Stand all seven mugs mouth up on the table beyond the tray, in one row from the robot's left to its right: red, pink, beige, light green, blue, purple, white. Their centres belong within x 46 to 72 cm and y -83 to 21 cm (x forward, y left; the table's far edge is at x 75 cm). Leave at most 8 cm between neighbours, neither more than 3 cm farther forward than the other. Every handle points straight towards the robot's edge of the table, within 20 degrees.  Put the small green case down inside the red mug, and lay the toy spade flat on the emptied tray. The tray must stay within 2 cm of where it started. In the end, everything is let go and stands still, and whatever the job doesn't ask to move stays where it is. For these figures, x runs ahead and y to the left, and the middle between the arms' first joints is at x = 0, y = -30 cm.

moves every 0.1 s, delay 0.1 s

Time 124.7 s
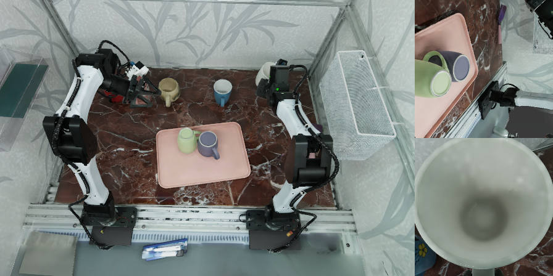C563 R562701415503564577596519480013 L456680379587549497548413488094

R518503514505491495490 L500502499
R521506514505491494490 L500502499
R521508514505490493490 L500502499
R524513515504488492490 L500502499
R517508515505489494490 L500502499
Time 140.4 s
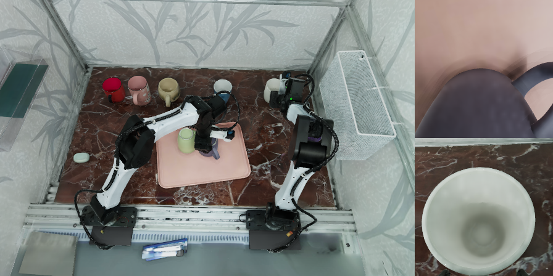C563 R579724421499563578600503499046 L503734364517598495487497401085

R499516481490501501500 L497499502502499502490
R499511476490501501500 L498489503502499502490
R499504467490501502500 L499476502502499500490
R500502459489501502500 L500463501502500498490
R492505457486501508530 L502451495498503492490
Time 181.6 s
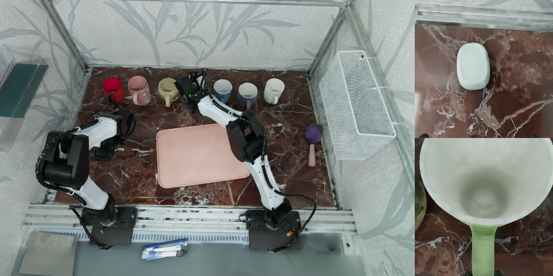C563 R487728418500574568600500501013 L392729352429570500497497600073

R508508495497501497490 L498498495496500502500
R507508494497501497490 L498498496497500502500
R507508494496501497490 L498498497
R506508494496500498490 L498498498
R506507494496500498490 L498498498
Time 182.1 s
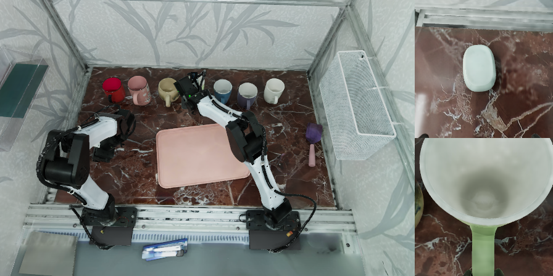C563 R487728418500573568600499500013 L392729351429570498496499600073

R506507494496500498490 L498498498
R505507494496500498490 L498498498
R505508494496500498490 L498498498
R505508494496500498490 L498498498
R505508494496500498490 L499498498
R505507494496500498490 L499498499
R505507494496500498490 L499498500
R505507494496500498490
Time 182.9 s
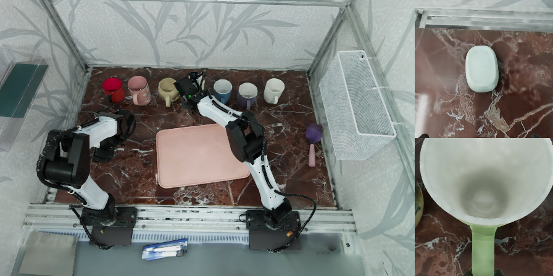C563 R487728418501573568600499500013 L392729350428570497496501600073

R505507494496500498490
R505503492496500498490
R505498490496500498490
R505493488497500498490
R505488487497500498490
R505485487
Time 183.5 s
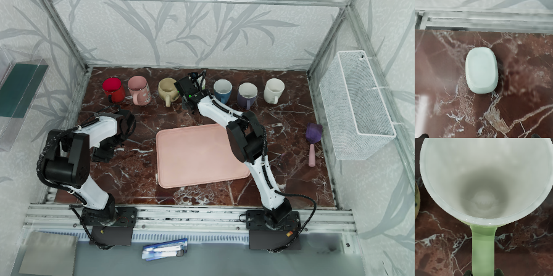C563 R489728416503575566600497500013 L392728350428569497496500600073

R502483489
R499486488
R497489487501500503490
R495489490502500503490
R492493494502499504490
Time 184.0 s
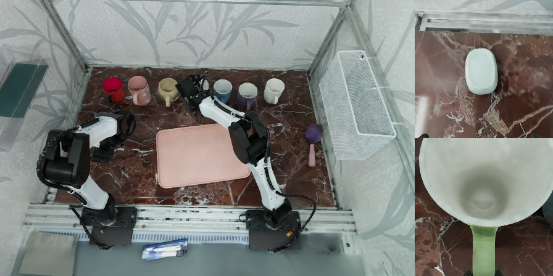C563 R492728411506577563600494499013 L392728350428569497496500600073

R491496498503499504490
R491498498503499504490
R491501498502498504490
R490504499501498504490
R490506499501498504490
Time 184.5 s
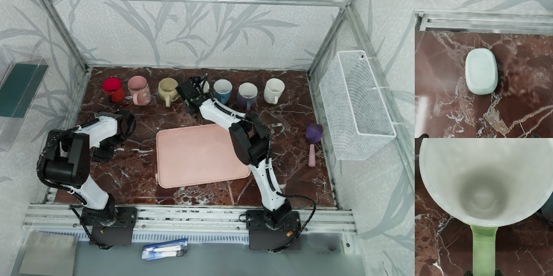C563 R492728411506576565600494498013 L392728350428569497496500600073

R490507499500498503490
R490507499500498504490
R490506500499498504490
R491506500499498504490
R491506500499498504490
R491506500499498504490
R490506500499498504490
R490506500499498504490
R491506500499498504490
R491506500499498504490
R491506500499498504490
R491506500499498504490
R491506500499498504490
R491506500499498504490
R492506500499498503490
R492499500499498503490
R492493500499499503490
R492493500499499503534
R492493500499498503534
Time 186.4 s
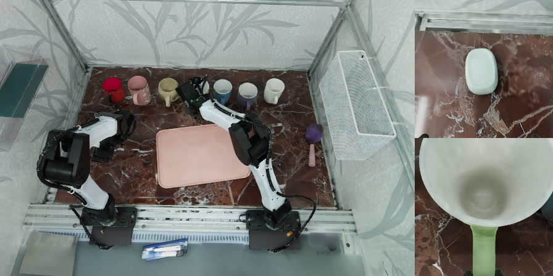C563 R492729410505576565600494499020 L392728350428569497496500600073

R492492501501499503526
R490489505503499504500
R490488506503499504500
R490488506503499504500
R491481501504500504500
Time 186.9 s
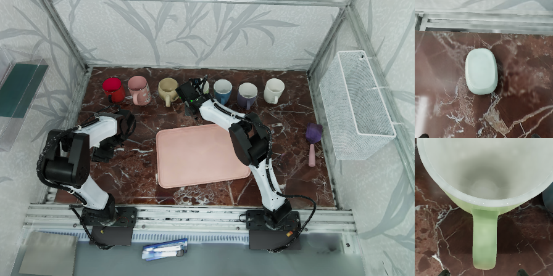C563 R492730409505578563600494500046 L392728350428569497496500600073

R491474495504500504500
R496465486503500503500
R502456478503500503500
R515454479503501502509
R525457484503501501509
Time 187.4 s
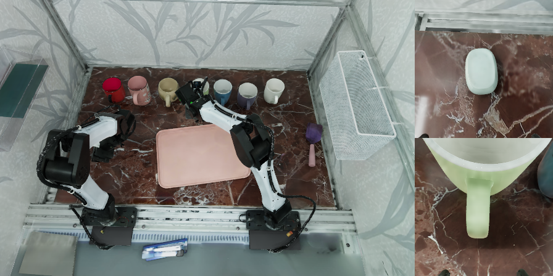C563 R494727402507580560600492500050 L392728350427569497496500600073

R534468488502502499505
R539478490501502498500
R542482491501502497500
R540481491502501497500
R523477497504499499500
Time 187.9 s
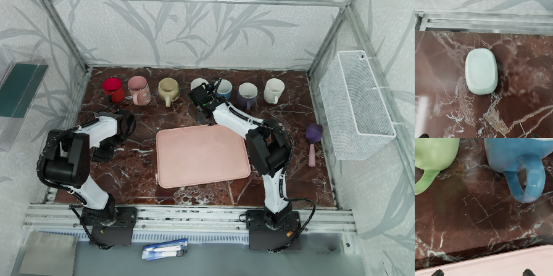C563 R511725394514583555599486496055 L392728350427569497496500600073

R522476497504499499500
R525478497504499499500
R535481492503500498500
R526480498504500499500
R525480498505500499500
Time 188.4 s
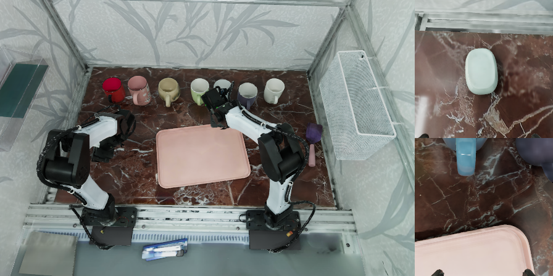C563 R525724388519584551598481495055 L392728350427569497496500600073

R526481497505499499500
R534484492504499498500
R524481500505499499500
R523480501506499500500
R525482499505499499500
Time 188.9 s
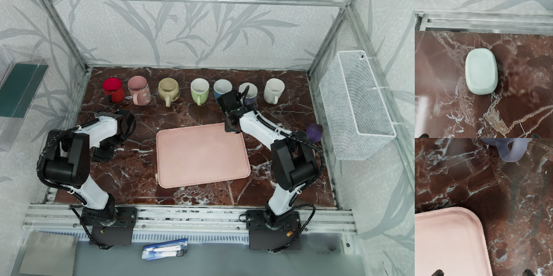C563 R537724383523584549597477493055 L392728350427569497496500600073

R533485493504499498500
R524483499505499499500
R523484499505499499500
R524486497505498499500
R533488493504499498500
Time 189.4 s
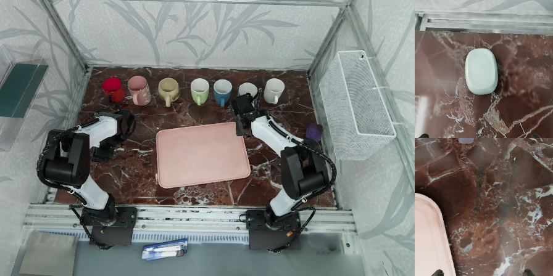C563 R549724377527585546596473493055 L392728350427569497496500600073

R524485499505499499500
R522484501506498499500
R523487498505498499500
R532489493504499498500
R523487499505499499500
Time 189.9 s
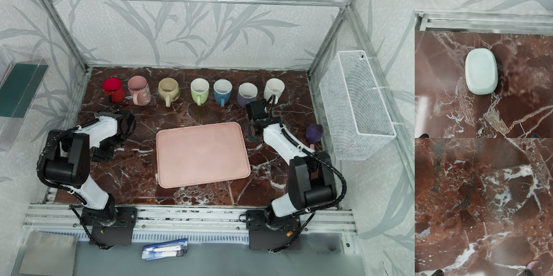C563 R563725370532585542595469490055 L392728350427569497496500600073

R522487500505498498500
R524489498505497498500
R533491493504498497500
R524488499505498498500
R522487501506498497500
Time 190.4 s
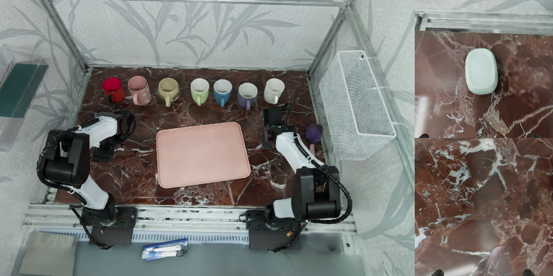C563 R576726363537585538593466487055 L392728350427569497496500600073

R524489500505498496500
R533491494505499495500
R525489500505499496500
R524488502506498495500
R524489504506497495500
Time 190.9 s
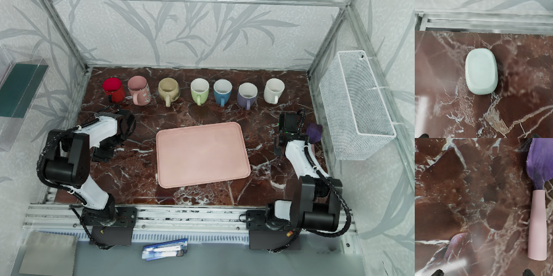C563 R586727357541584535591461486055 L392728350427569497496500600073

R528490500506499494500
R520488504506498495500
R516487509507497495500
R515487511507497495500
R517489509507498495500
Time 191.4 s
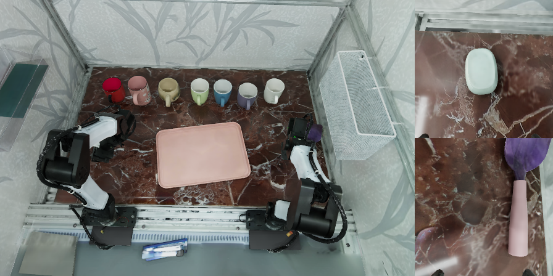C563 R595729353545583533589458485055 L392728350427569497496500600073

R515488509507498496500
R511487511507498496500
R509487514508498496500
R508489515508498497500
R509492515507498497500
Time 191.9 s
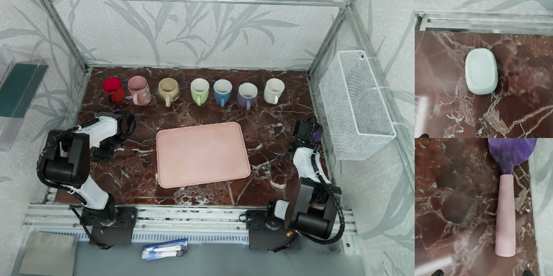C563 R598730352547582532588455485055 L392728350427569497496500600073

R510493515507498497500
R508494515506498497500
R506493515506498498500
R504491515506498498500
R504489514506498498500
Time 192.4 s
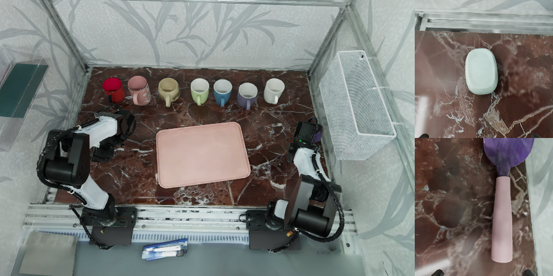C563 R600731352548581533588455485055 L392728350427569497496500600073

R503489513506498498500
R503489513506498498500
R503489513506498498500
R503489513506498499500
R503489513506499499500
R503489513506499499500
R502489513506498498500
R502489513506498498500
R503489513506498498500
R503489513506499498500
R503489513506499498500
R503489513506499498500
R503489513506499498500
R503489513506499498500
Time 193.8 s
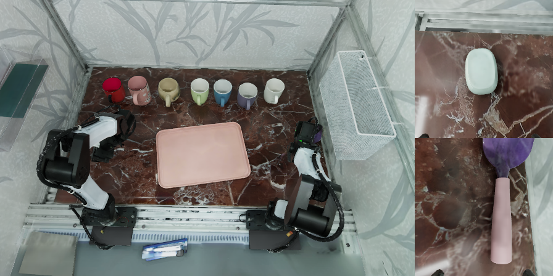C563 R601731352548581533588454485055 L392728350428569497496500600073

R503490511506499499500
R503490511505499499500
R503491510505499499500
R502491510505499499500
R502491510505499499500
R502491510505499499500
R502491510505499499500
R502491510505499499500
R508493513505498496500
R515494515506497494500
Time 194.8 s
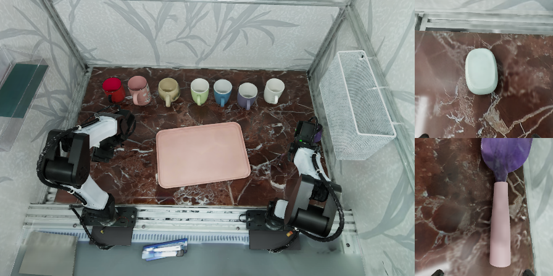C563 R601730354548580535587454484055 L392728350428569497496500600073

R522505519506497494500 L494505501500497500500
R526516521504497494500 L489510503500494500500
R524522523504496496500 L481518503500494500500
R522520526505496497500 L476523504502494499500
R519512526507496497495 L475525503503497500500
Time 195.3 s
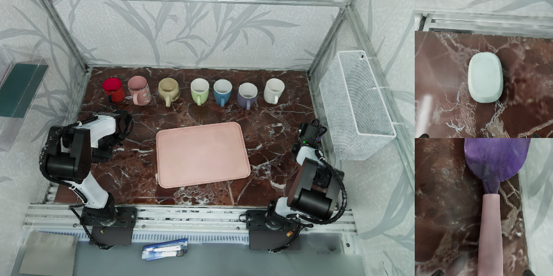C563 R610739357551579534586451485055 L387732350428569491489502599073

R517508526507497497495 L475527500
R514504523507497497486 L479525501
R512503521506498497489 L481520503501503501500
R510504516504498498487 L484515505502504501500
R508505513502498499493 L485513504502503502500
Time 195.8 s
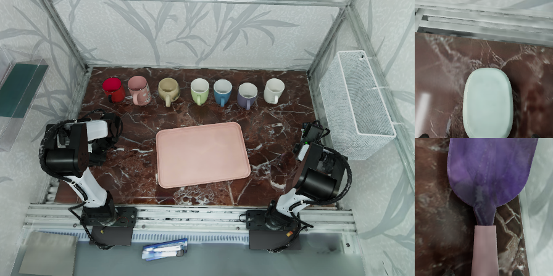C563 R615743362553575539584449483036 L379741349430570490487501599073

R505505508501498500464 L489508503501503502460
R503504505500498501468 L493505502501502502460
R501501505500499501484 L496502501500502502460
R500501504500499501485 L496502499500502502461
R500501504500499501485 L496501498499501502462
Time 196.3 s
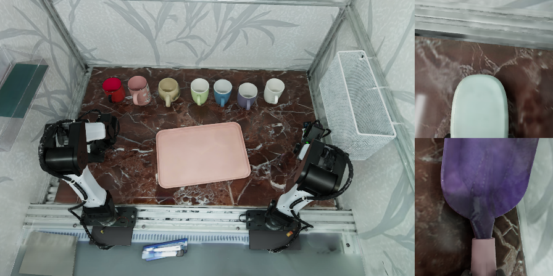C563 R616744363553575540584449483016 L378743351429570492489500599038

R500501504500499501485 L497501498500501502462
R497494503 L497494498
R493487503 L497486498
R487477502499498498490 L497474501501500501490
R482466503500498495490 L498462504
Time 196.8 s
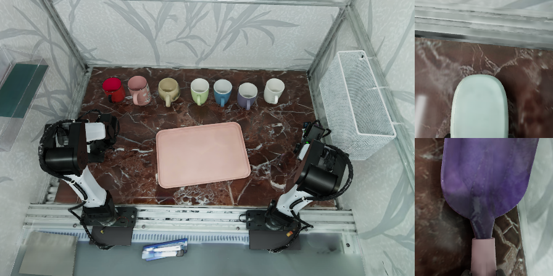C563 R614743362552576539585449485016 L378741350429570491489501599038

R474456510502496488490 L502454521507498497490
R471452512503496481490 L506453531511496493490
R464451510504494479490 L512455540513495490490
R460451506506493479490 L517458543514495489490
R462458500507493484490 L518466539513495489490
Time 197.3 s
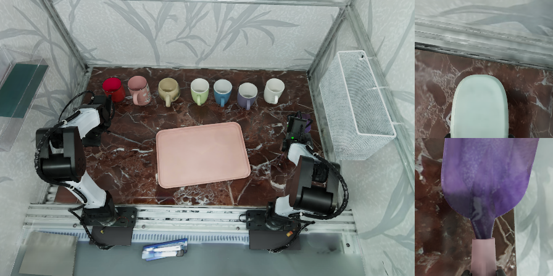C563 R598729368558565549576435497016 L379722365434576500484486598038

R465466497507494489490 L519475534510496490490
R467474496506494493490 L520483530508497491490
R465481496505493497490 L520484531508497491490
R463485497505491500490 L520482534510497491490
R462487498505490503490 L520481536511497492490
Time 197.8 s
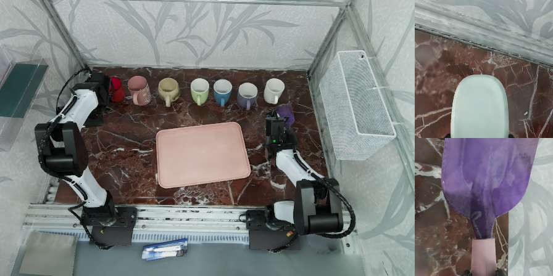C563 R580720368553557562571429505016 L385712380443582509478474594038

R461491498504489504490 L519482537511497491490
R459494499503489506490 L519483538511497491490
R458497500502488507490 L518484539511497490490
R456499501502487507490 L517487540512497489490
R453498502502486507490 L516490542512497488490
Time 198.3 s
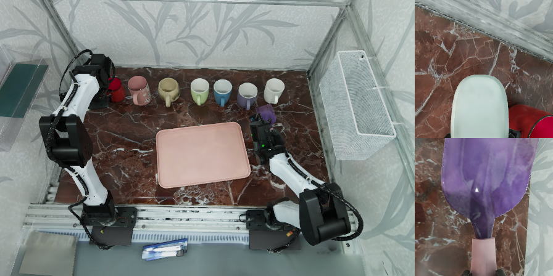C563 R564720367538559571572433518016 L390704395451585519471463588038

R451498503502486508490 L515492543512497488490
R466498503501491506490 L512495531509498491490
R466498503501491505490 L508498530509498490490
R461497504501490505490 L505498532509499488490
R451496504502487505490 L503497542512499486490
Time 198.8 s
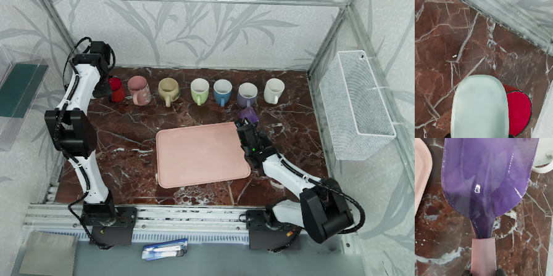C563 R550723366524563574570436532016 L395702408461588527464458583038

R463493506503491505490 L501499532509499489490
R462491506504492505490 L498501529508501488490
R458490506504491505490 L498501531509503487490
R448491505504488505490 L497501538510505485490
R461489507504492505490 L498501530508504489490
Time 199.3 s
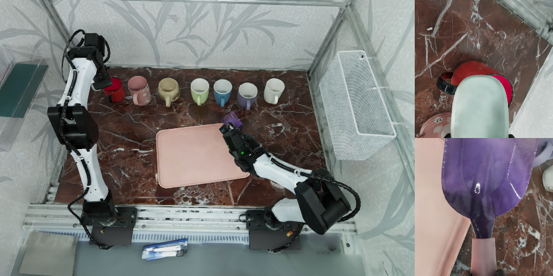C563 R535726364512566574563437546016 L393703419474591534457458580038

R462489504504492505490 L501501527507508490490
R458490502503490505490 L504501523507511489490
R448493498502487505490 L504500526508513488490
R446495494500485505490 L504501524507515489490
R448496491499485505490 L507501521507516490490
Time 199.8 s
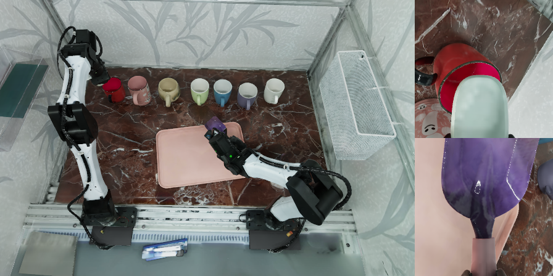C563 R521728361501568573555438556016 L393704426490591540458460581038

R451496491499486505490 L511501517506517491490
R464494496500490505490 L510499513505513493490
R469495496498491505490 L508500512505510495490
R473495495497491505490 L505502510504508497490
R471497493496490505490 L503503509504506498490
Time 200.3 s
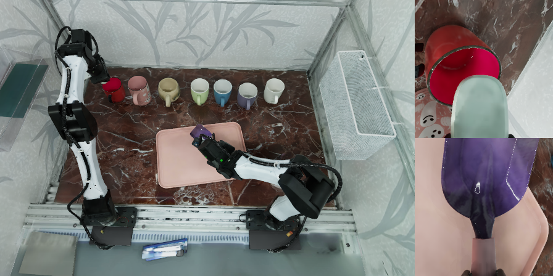C563 R510731356490572569548443566016 L396705428502591541465462586038

R473498492496490504490 L502505509504505499490
R478497494497493504490 L500505508504504499490
R482498497498494504490 L499504509504503499490
R485498499499496503490 L499498510505503499490
R486500500500496503490 L498496511506502500490
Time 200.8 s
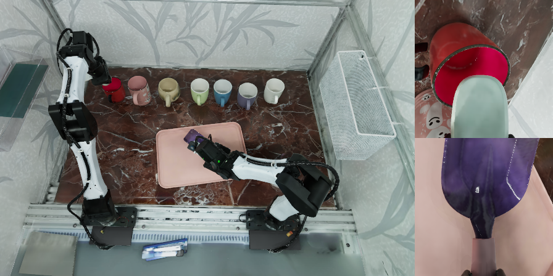C563 R506733353484575564544448573016 L397708428504592540467464587038

R486501500500497503490 L498496510506502500490
R486501500501496504490 L498496510506502500490
R487501500501497504490 L498496510505502500490
R488499500501497504490 L498494510505502500490
R490498500501497503490 L498494510506502500490
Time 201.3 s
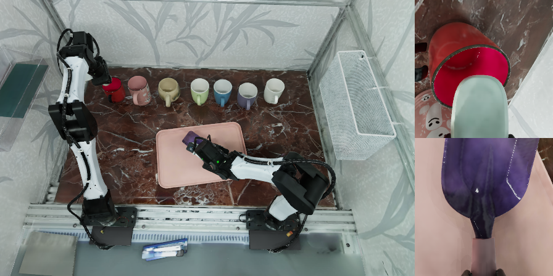C563 R505735353482576562544449574016 L397708428504592540467463587038

R491497500501498502490 L498495509505502500490
R492497500501498502490 L498497509505502500490
R492497500 L498497509505502500490
R492497500 L498496509505502500490
R492497500 L498496509505502500490
R492497500 L498497509505502500490
R492497500 L498496509505502500490
R493497501 L498496509505502500490
R495497502 L498497509505502500490
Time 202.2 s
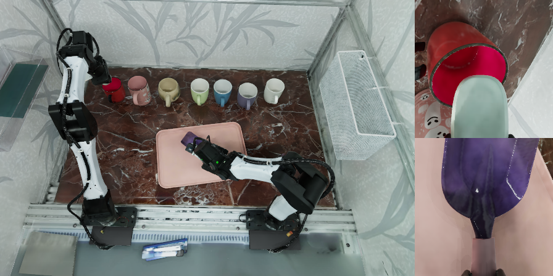C563 R503735352481576562543450575016 L397708428504591540467463587038

R496497502 L498497509505502500490
R497497502 L498496509505501500490
R497497502 L498497509505501500490
R498497502 L498497509505501500490
R498497501 L498497509505502499490
R498497502 L498496509505502499490
R498497502 L498496509505501500490
R498497502 L498496509505501500490
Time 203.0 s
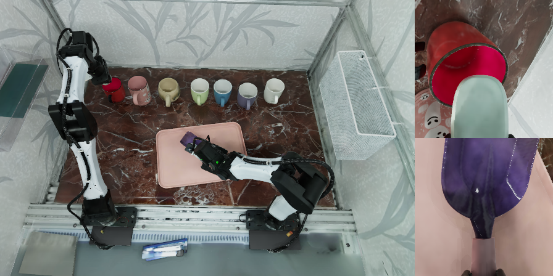C563 R503735352480576562543450575016 L397708428505591540467463587038

R498497502 L498497509505501500490
R498497502 L498496509505502500490
R498497502 L498497509505502500490
R498498502 L498496509505502500490
R498498501 L498496509505501500490
R498498501 L498497509505501500490
R498498501 L498497509505501500490
R499498501 L499497509505501500490
R499498501 L500502513505501500490
R499498501 L501507517505501499490
R499498501 L501514519504501499490
R498498501 L502519520503501499490
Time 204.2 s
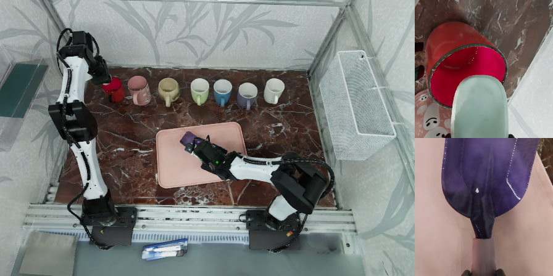C563 R503735352480576562543450575016 L396710429505592540468463587038

R499498501 L501520519503501499490
R499498501 L500517518504501499490
R499506501 L499515517504501500490
R499513501 L499516517504501500490
R499519501 L499519516503501499490
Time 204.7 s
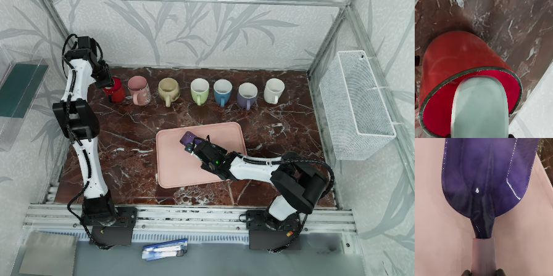C563 R502735353479575563543450575016 L396719431505593537467467589038

R502523499 L498520516503501499490
R503521498 L499517515503501499490
R503517498 L500512516504501500490
R502511499500500500520 L500504515506501500514
R503507499500500500520 L500499515506501500509
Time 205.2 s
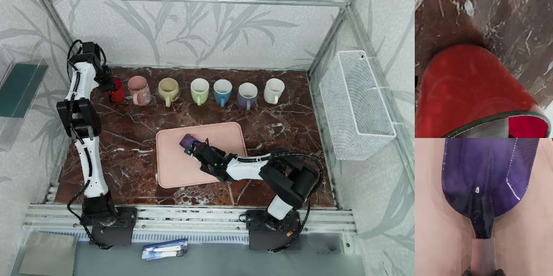C563 R502742353479575563543450575018 L396727432506594533467471590038

R504505498500500500516 L500497513506501500508
R505506497 L500498510505501500500
R507507496 L501500508504501500500
R507507496 L501500508504501500500
R509499491 L500491506504501500500
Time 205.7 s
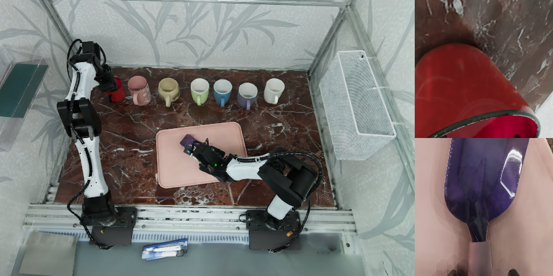C563 R501741354478574564544449574034 L396726433506593535467468589047

R510491487 L499481504504501500500
R514476482499502499540 L501469499503503501500
R518464480499505501540 L503458495503505502500
R526461485499511503523 L507460487502510505529
R533464493498516504500 L510467478500514507529
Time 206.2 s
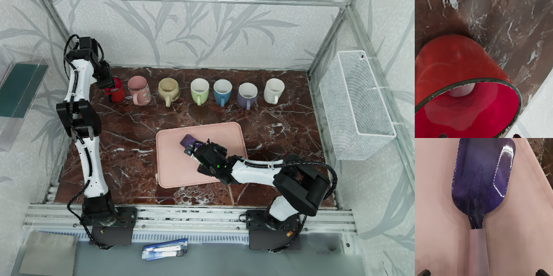C563 R502730349475572564546451574075 L396718432505593536470467589058

R534469498498517504500 L510470475500516508517
R538472502497519505500 L512465474503517509500
R542473505497521507500 L513463474506518510500
R539477505497520506500 L511467478507517509500
R540479506496520506500 L510468481509516509500
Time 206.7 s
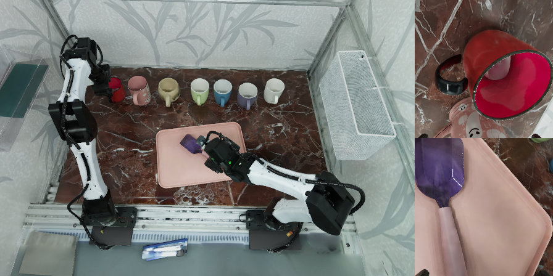C563 R513718351481570568565457563076 L399712417504596528488473595074

R542481506496519506500 L508471481511516509500
R540484505496518506500 L508476480510514508500
R542486505496518507500 L509475478512515508500
R542487505495518507500 L510474478513515509500
R539489504495516506500 L510476477513514509500
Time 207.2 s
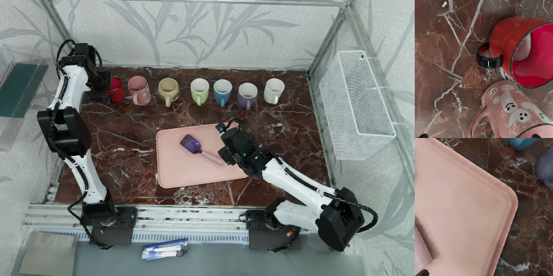C563 R528711355491571570581464547076 L402707403502595530504470595074

R538488503496516507500 L510477477514515509500
R536489502497516507500 L510479476514515509500
R536489502497516507500 L510481472514516509500
R525492500498512505500 L507482485513512507500
R524491500498511506500 L508483485513513508500
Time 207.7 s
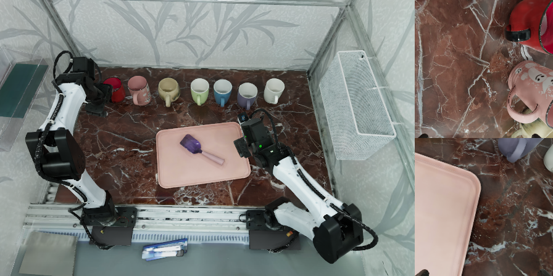C563 R544707359502572569591471529076 L405703387500593537521464591074

R526491499499512506500 L508485482514513508500
R535487502499516507500 L511489471513515509500
R526489500500512506500 L508486481512512507500
R523490500500511506500 L507484485514512507500
R521492499499510506500 L506489487513512507500
